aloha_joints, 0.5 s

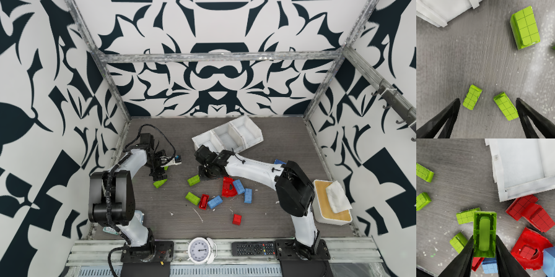R joints 53 119 93 -43 6 41, 300 72 85, 29 24 -93, 22 -96 -18, 31. L joints 1 96 61 -40 17 82, 346 267 71, 24 -28 -93, -96 -18 -19, 92. Camera -97 63 884, 61 0 -79, -1 -100 -1
[0.023, 1.682, 1.069, -0.706, 0.297, 1.423, 1.00, 0.931, 2.069, 1.617, -0.747, 0.104, 0.713, 0.34]

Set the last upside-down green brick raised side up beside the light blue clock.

[0.065, 1.413, 0.783, -0.370, 0.586, 1.052, 1.00, 0.807, 1.935, 1.432, -0.495, -0.327, 0.805, 0.22]
